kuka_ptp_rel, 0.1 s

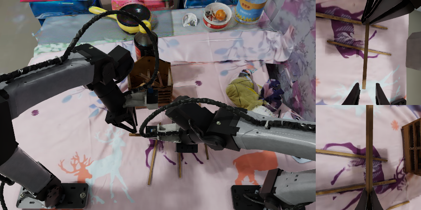R joints 59 78 44 -27 2 -34, 165 -39 83, 27 39 -88, 96 -1 29, 6. L joints -35 95 69 -67 33 50, 178 77 121, -35 -42 -84, -92 -3 39, 25. Camera -89 -3 733, 48 1 -87, 1 -100 -1

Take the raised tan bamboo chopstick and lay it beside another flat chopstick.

R: PTP_REL {A1 1.42, A2 0.57, A3 -0.18, A4 0.06, A5 2.26, A6 7.71}
R: GRIP(0.0)
L: PTP_REL {A1 1.69, A2 -1.57, A3 2.24, A4 -1.48, A5 -0.44, A6 -1.62}
L: GRIP(26.2)
